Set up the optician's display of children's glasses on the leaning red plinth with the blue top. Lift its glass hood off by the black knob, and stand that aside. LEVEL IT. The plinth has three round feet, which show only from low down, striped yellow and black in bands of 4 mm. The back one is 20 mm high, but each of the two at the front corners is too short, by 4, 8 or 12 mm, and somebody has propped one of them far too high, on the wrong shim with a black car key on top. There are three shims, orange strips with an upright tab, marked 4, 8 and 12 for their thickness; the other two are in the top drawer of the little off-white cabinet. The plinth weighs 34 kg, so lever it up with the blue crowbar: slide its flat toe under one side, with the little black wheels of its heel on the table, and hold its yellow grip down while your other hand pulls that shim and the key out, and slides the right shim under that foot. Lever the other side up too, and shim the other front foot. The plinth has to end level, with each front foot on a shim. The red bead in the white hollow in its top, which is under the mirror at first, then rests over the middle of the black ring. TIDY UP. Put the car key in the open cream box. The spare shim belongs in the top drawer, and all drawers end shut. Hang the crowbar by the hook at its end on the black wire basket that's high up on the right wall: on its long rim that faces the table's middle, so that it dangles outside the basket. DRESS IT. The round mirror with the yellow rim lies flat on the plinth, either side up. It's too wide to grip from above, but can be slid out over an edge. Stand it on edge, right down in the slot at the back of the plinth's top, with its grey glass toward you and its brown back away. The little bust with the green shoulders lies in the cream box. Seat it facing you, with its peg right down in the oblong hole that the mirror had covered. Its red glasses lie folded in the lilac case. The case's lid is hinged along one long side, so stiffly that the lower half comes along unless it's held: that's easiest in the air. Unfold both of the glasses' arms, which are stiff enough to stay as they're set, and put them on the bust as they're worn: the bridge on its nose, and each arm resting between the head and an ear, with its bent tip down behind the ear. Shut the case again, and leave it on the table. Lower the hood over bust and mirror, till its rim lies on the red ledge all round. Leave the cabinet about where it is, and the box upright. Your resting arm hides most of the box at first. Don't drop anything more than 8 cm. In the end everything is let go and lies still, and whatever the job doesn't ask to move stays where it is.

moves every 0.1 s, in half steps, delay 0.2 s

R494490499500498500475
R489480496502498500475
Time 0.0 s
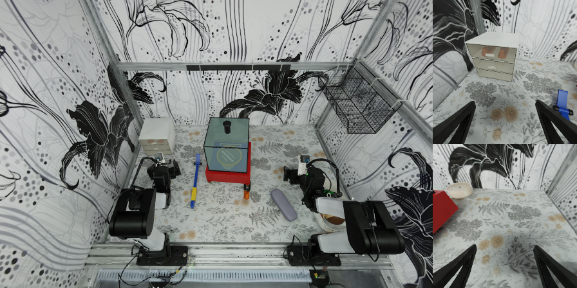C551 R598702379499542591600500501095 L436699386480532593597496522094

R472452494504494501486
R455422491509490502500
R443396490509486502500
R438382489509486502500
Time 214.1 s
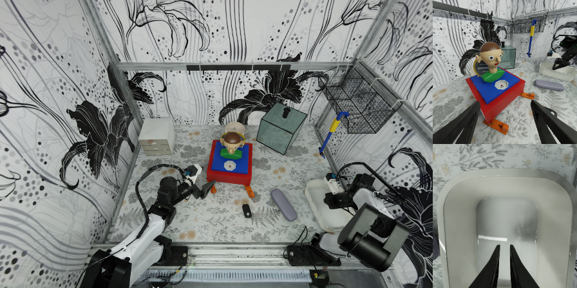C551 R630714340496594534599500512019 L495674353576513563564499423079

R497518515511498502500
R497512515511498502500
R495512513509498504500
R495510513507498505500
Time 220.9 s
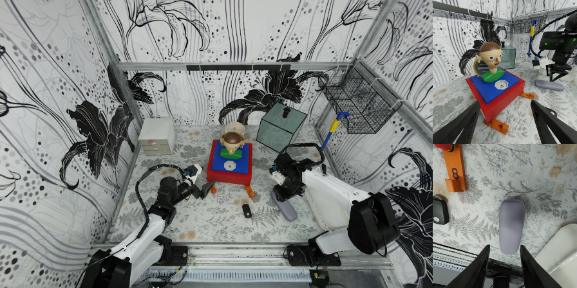C551 R575705339501600502591498542051 L495674353576513563564499423079

R435514483527524511500
R426516479529524510500
R422514480529528512500
R423512484530530514500
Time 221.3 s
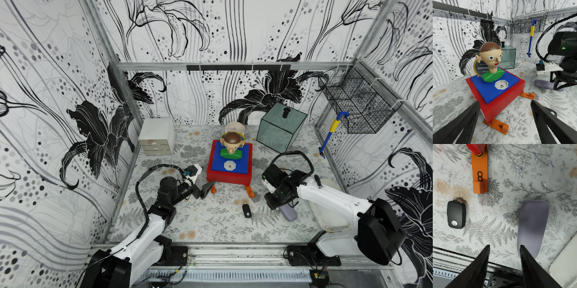C551 R564708333499599512592497539051 L495674353576513563564499423079

R428512487530532514500
R450510496523528511500
R461514498520526508500
R467514499518522506500
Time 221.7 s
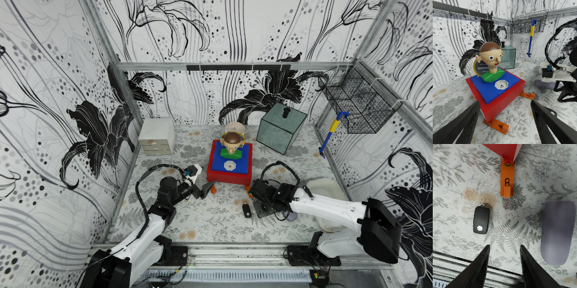C551 R552709328496597523594497533051 L495674353576513563564499423079

R466514495518518506500
R469510498516516507500
R476508503516514507500
R480506504513512505500
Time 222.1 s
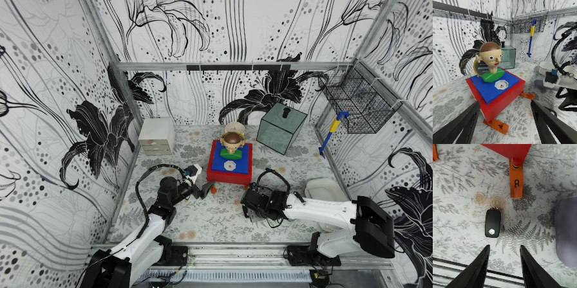C551 R545711325495595531597497525051 L495674353576513563564499423079

R485502507511510506500
R487502507511508504500
R485502505511508504500
R482502502511506504500
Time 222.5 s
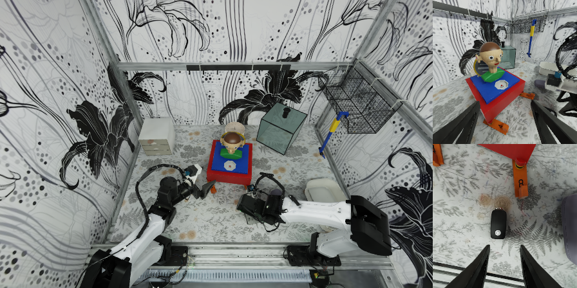C551 R542712324495594535598497521051 L495674353576513563564499423079

R478500505511506504500
R483496508509506506500
R486494511509506506500
R492494512507504505500
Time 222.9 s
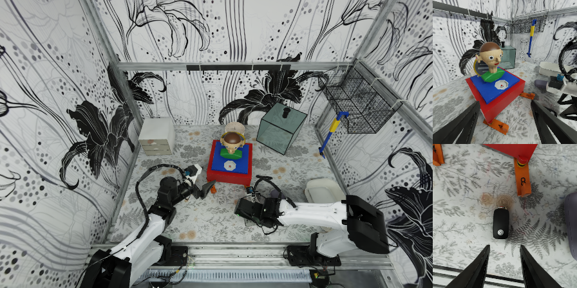C551 R540713323496593537598497519051 L495674353576513563564499423079

R494494509507502505500
R494496509507502503500
R494496509507502503500
R493496508505502503500
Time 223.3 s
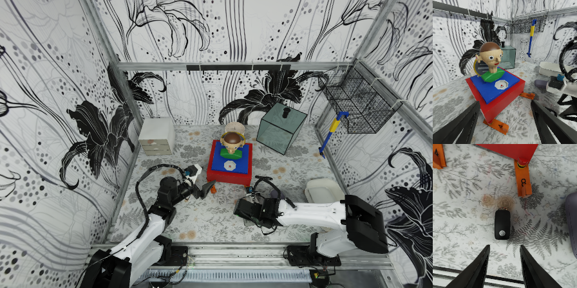C551 R540713323496593538598497517051 L495674353576513563564499423079

R495498505
R497498503
hold
hold
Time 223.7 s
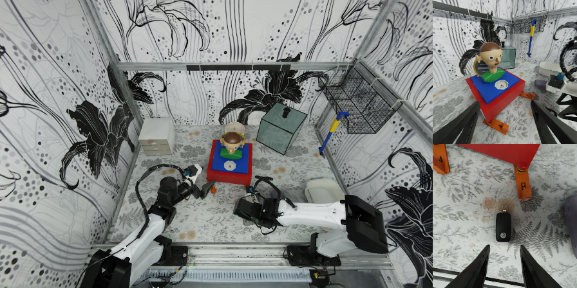C551 R539712324495592540599498516051 L495674353576513563564499423079

hold
R499516506
R498530511
R499542515
R503544514
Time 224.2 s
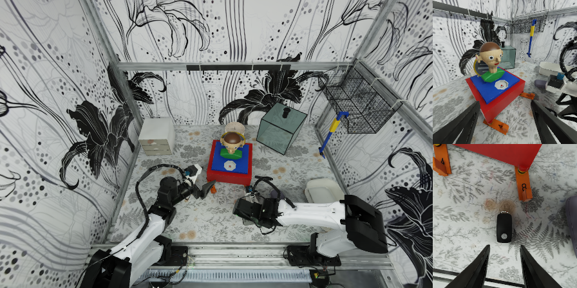C551 R539712325494591540599499516051 L495674353576513563564499423079

R509542514500498498500
R508532510
R508528509
R508526507
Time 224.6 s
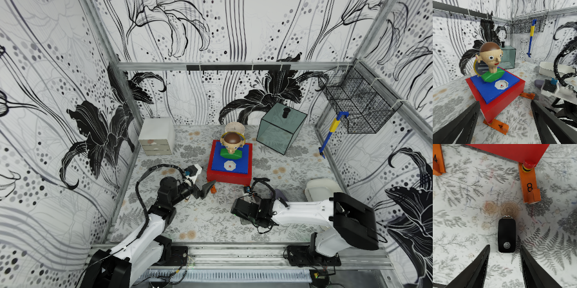C551 R537718327494591541599500516051 L495674353576513563564499423079

R511530506
R513532505497496497500
R515530505495496497500
R515526503495496497500
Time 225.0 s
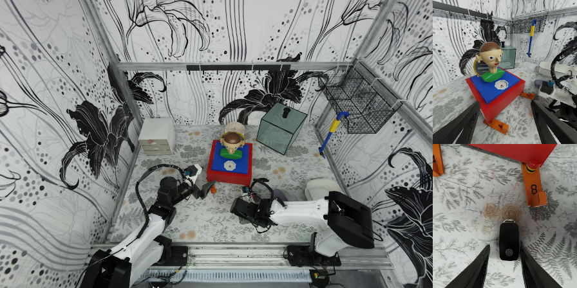C551 R536720328493591541599500516051 L495674353576513563564499423079

R512520497495496497500
R511518494495496497500
R513516493495496495500
R514516491495496495500
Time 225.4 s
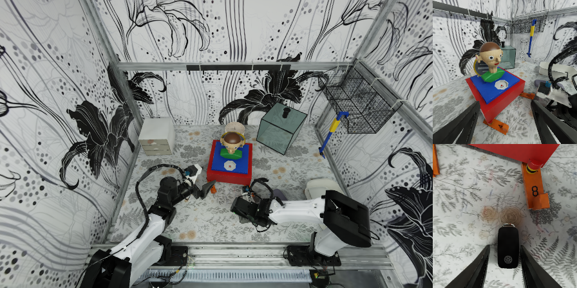C551 R536721330493590542599501516051 L495674353576513563564499423079

R514516491495496495500
R513514493495498495500
R507508496495498497467
R504504499498500498467
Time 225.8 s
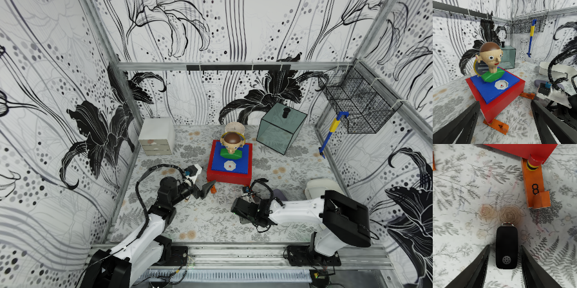C551 R537722329493591541599500517051 L495674353576513563564499423079

R503502497498500500482
R503500497498500500486
R503500497498500500486
R502500498498500500486
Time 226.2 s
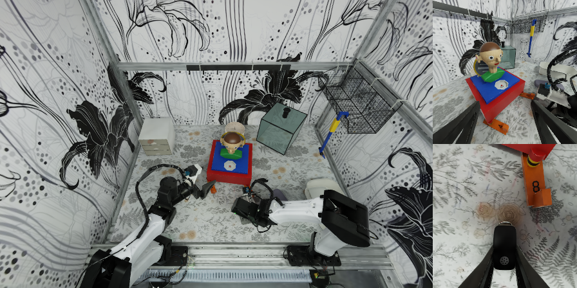C551 R537723329494591540598499518033 L495674353576513563564499423079

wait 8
R503488497
R503478495
R509444492
R509412494
R528408504507502503490
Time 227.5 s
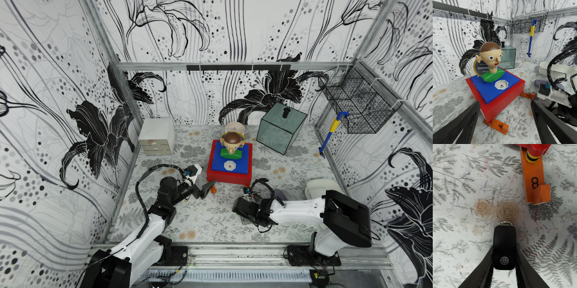C551 R539723328495593537598498518033 L495674353576513563564499423079

R546420515509502504490
R574444519506502501490
R561470516505502495490
R562480513503498495490
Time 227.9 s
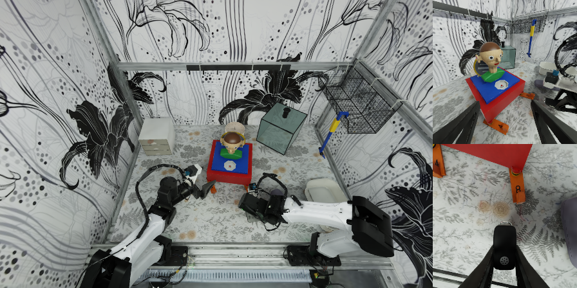C551 R542712327492592538598501518033 L495674353576513563564499423079

R561482516503496495490
R578480520
R557478518506496499490
R555480519508494498490
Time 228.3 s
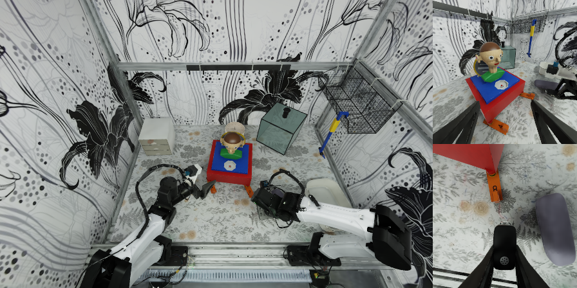C551 R554709328495593537599500515033 L495674353576513563564499423079

R561482520506494499490
R576478523506496499490
R555478519506494499490
R553478517505490497490
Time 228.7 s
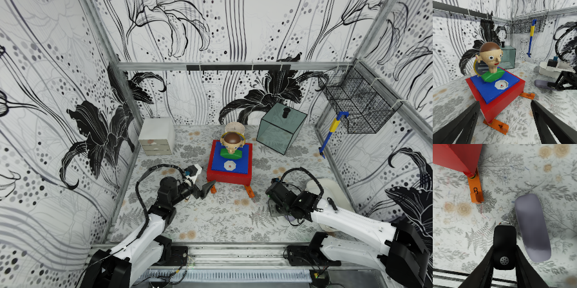C551 R568707331495593537599500512033 L495674353576513563564499423079

R559482516503490495490
R576480521505494497490
R557480516505490497490
R555482517505486497490
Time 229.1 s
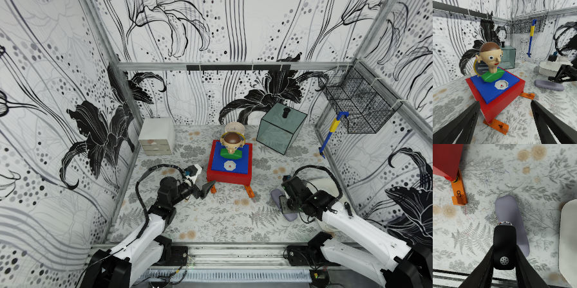C551 R578706333496593537599500511033 L495674353576513563564499423079

R557482518503484497490
R572478523505488497490
R552478522507486496490
R548472524509482496490
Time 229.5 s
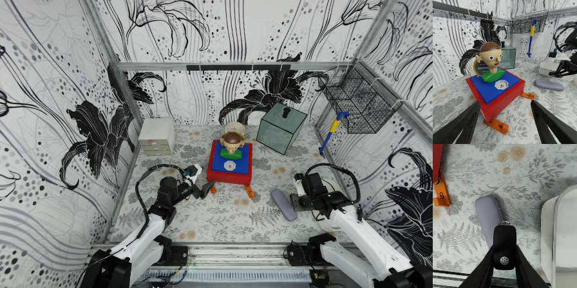C551 R592704334497593536600500508033 L495674353576513563564499423079

R555466529510482498490
R575462535512488497490
R555460537514486497490
R553464538511482496490
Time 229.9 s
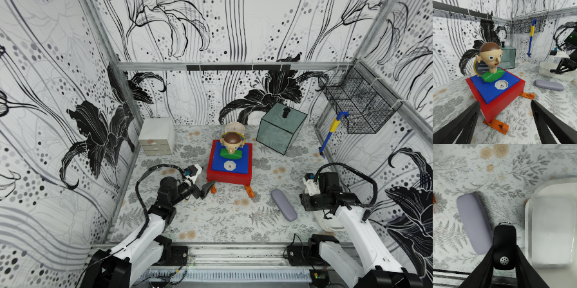C551 R603704334497593536600501507033 L495674353576513563564499423079

R561464538511482496490
R582458540513488495490
R563460538513488493490
R563470536513486493490
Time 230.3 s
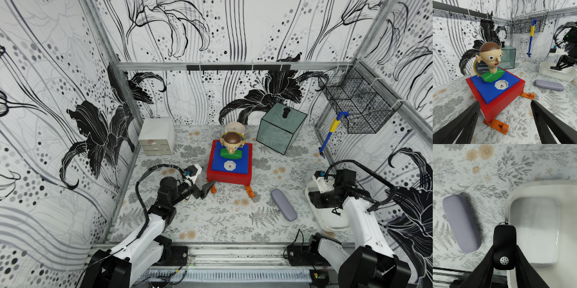C551 R613703336495594534600502507033 L495674353576513563564499423079

R569480536513486493490
R583484535511492494490
R567508537513490493490
R545526539514488491490
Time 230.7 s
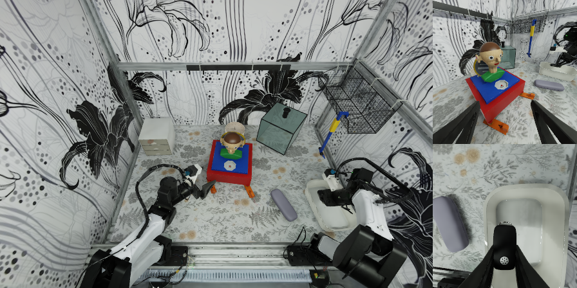C551 R623702338494594534600503508033 L495674353576513563564499423079

R528546533514490491490
R516554527513492493490
R518542525513496493490
R521528530514496491490
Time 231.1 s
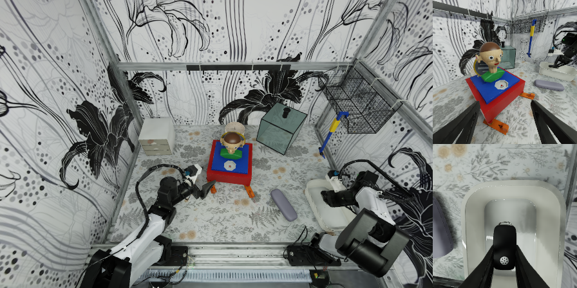C551 R628709339493594534599503511033 L495674353576513563564499423079

R521520532514498491490
R518520529512498491490
R516516527511498494490
R516512525509498494490
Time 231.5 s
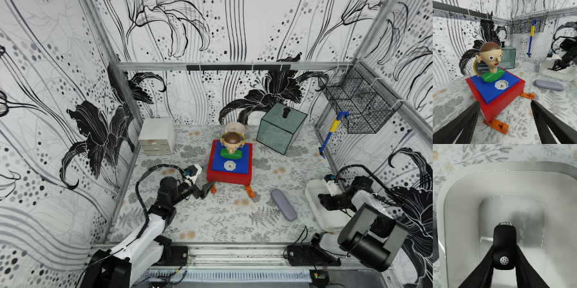C551 R628716339494593536599502512033 L495674353576513563564499423079

R516502525509498494490
R513504522509498494490
R512506520507498494490
R510510518507498496490
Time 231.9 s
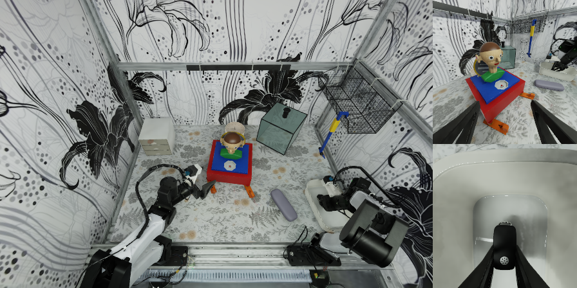C551 R629719340494593537599501512033 L495674353576513563564499423079

R510510518507498496490
R512504518507498496490
R512498520507498496490
R512494520507498496490
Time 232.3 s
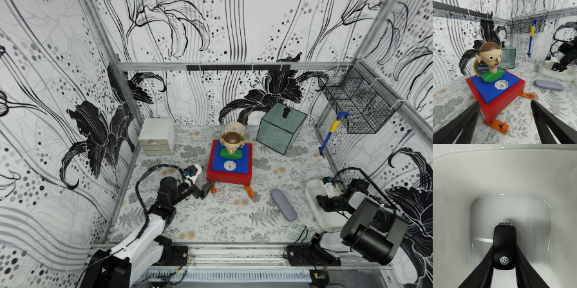C551 R629722340494593537599501512033 L495674353576513563564499423079

R510494518507498496490
R510494516505498497516
R510494516505498497516
R509494514505498497513
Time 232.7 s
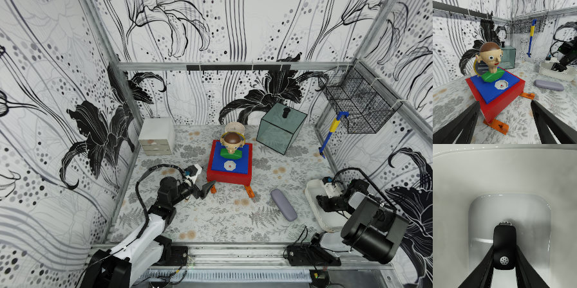C551 R629722340494593537599501512034 L495674353576513563564499423079

R509492512
R506492511
R506492507
R505494505
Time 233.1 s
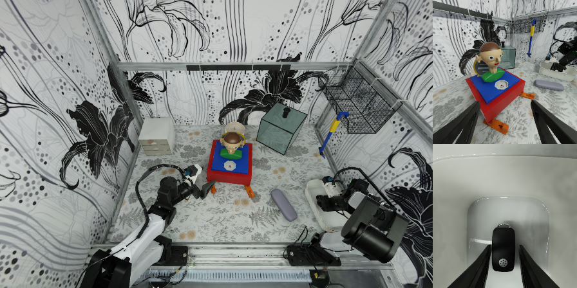C551 R630722341495592539599500513047 L495674353576513563564499423079

R503496503
hold
hold
hold
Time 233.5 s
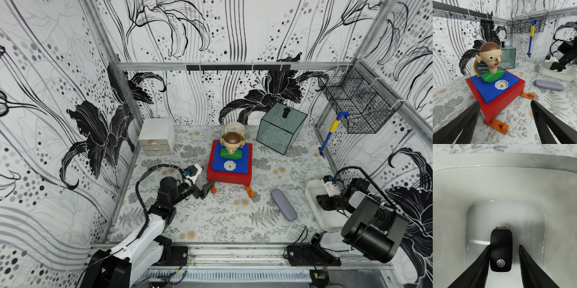C551 R631721342495592540599499513047 L495674353576513563564499423079

R500488500
R500476500
R498440498
R495410495
R482382492496500501532
R464374485490498502532
R429424474478494505518
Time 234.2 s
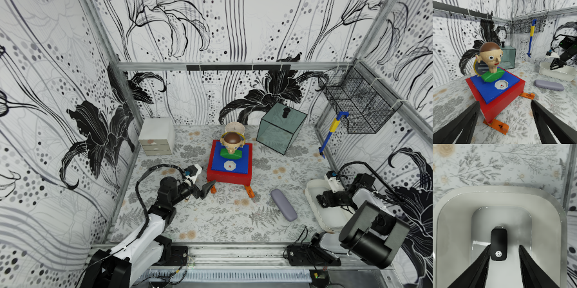C551 R632714344497591542599497513047 L495674353576513563564499423079

R405476467468492505500
R395518459462492504500
R426524461465500501500
R436520467471502496500
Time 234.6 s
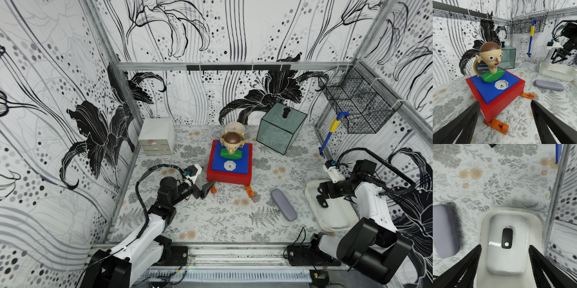C551 R623697346495592540597496522079 L495674353576513563564499423079

R434520471474502493500
R421520476474498491500
R442518476478502490500
R446520477476504491500
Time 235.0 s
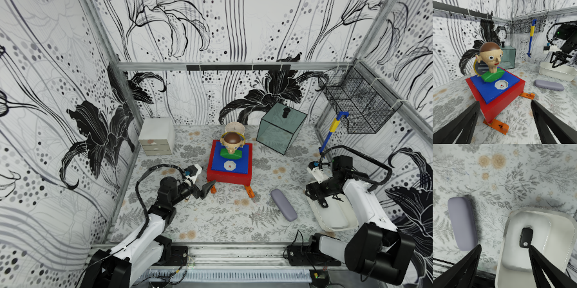C551 R609699344493596527595499530079 L495674353576513563564499423079

R442520480475502489500
R431518484475498489500
R446512487479502488500
R459508488483504489500
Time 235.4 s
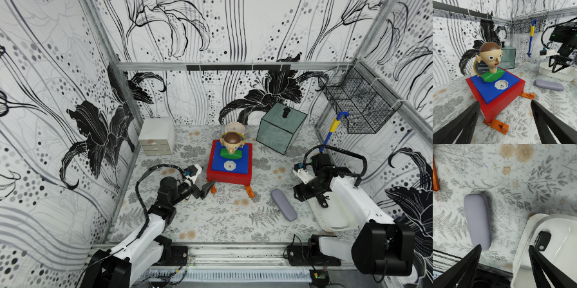C551 R599701343494598517594499535079 L495674353576513563564499423079

R467508489485504489500
R469508488485502489500
R475508487488502490500
R481506488490504490500
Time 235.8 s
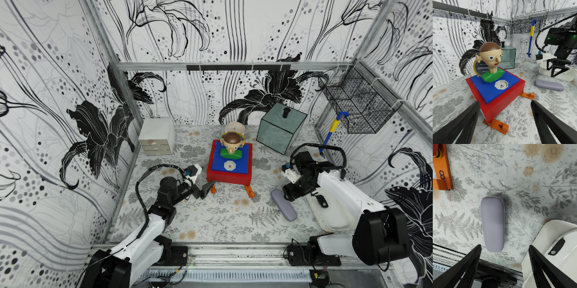C551 R587703342496600508591501541079 L495674353576513563564499423079

R487504488492504491500
R496502491492504491500
R498502492494502491500
R496504491492502491500
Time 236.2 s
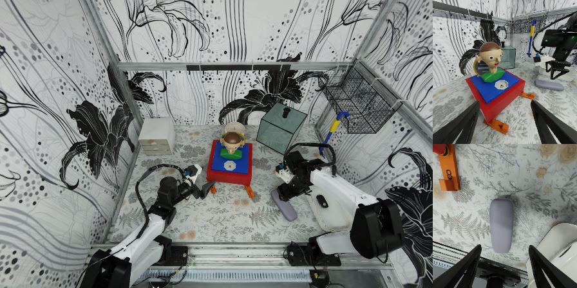C551 R582704342497600504591501542079 L495674353576513563564499423079

R492504490492500491500
R492504490492500491500
R496502491494500491500
R502502491496502493500
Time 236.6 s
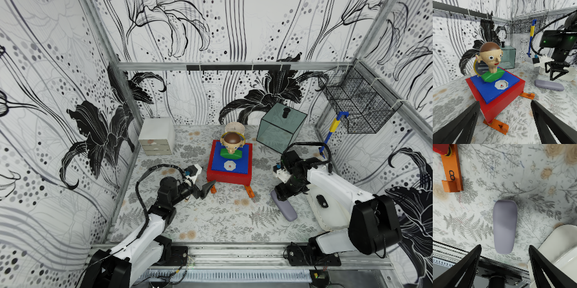C551 R580704342497600502591502542079 L495674353576513563564499423079

R508502490496502493500
R510502490496504493500
R510502490496502493500
R510502490496502493500
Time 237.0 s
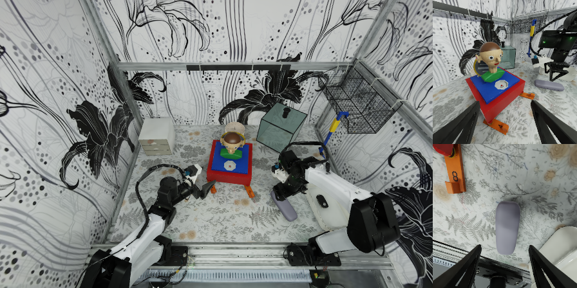C551 R579704342498600501590502543079 L495674353576513563564499423079

R509502492496502493500
R507502492
R503502495
hold
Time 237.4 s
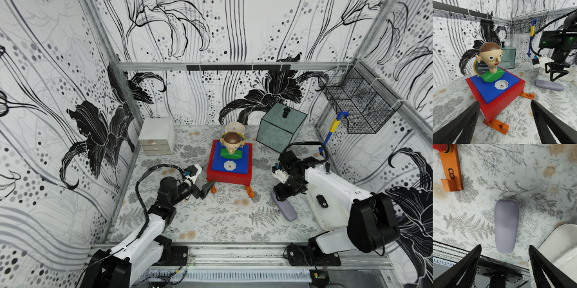C551 R580704341500600500591500542079 L495674353576513563564499423079

hold
hold
hold
R500518500
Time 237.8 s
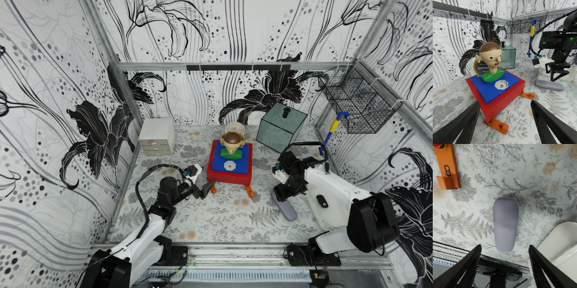C551 R580705341501600499591499542079 L495674353576513563564499423079

R500538502
R502554500502500502500
R502558500
R501550504
R498536511505502503500
R498530509
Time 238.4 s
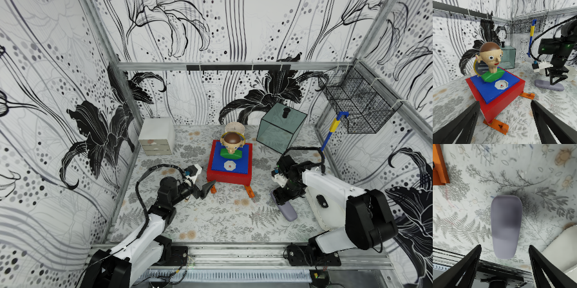C551 R581711339502600498591499542079 L495674353576513563564499423079

R499526506
R500526502
R502528500
R502528500
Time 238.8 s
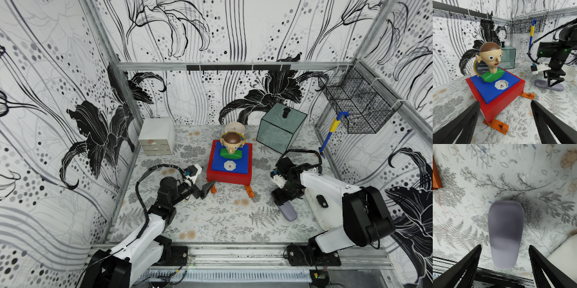C551 R580715341501600499591499541079 L495674353576513563564499423079

R502528500
R502520500
R502514500
R502510500
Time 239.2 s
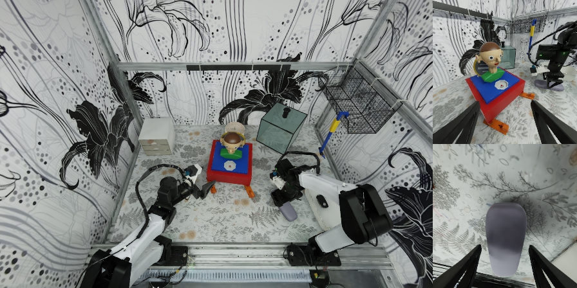C551 R580718341501600499591499541079 L495674353576513563564499423079

R503510497
R503510495
R505510495
R503508495
